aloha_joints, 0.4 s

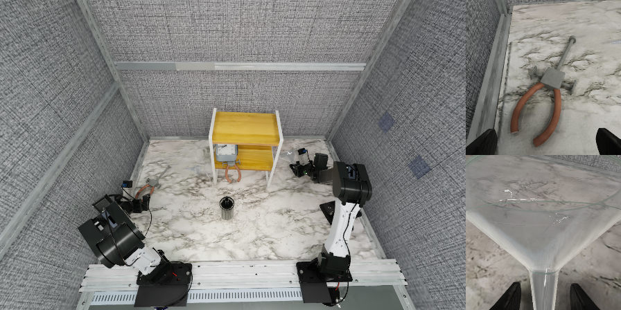R joints -10 127 65 24 -29 -20, 526 -309 19, 75 37 -54, 43 -90 -1, 45. L joints 48 89 29 17 42 33, 307 475 76, 86 -5 -50, -6 -100 -1, 91. Camera -135 58 882, 65 -2 -76, -1 -100 1
[0.838, 1.548, 0.499, 0.296, 0.736, 0.578, 0.99, -0.169, 2.222, 1.137, 0.411, -0.514, -0.352, 0.48]

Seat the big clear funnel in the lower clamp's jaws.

[0.849, 1.551, 0.480, 0.302, 0.761, 0.586, 1.00, -0.169, 2.222, 1.137, 0.410, -0.514, -0.352, 0.49]
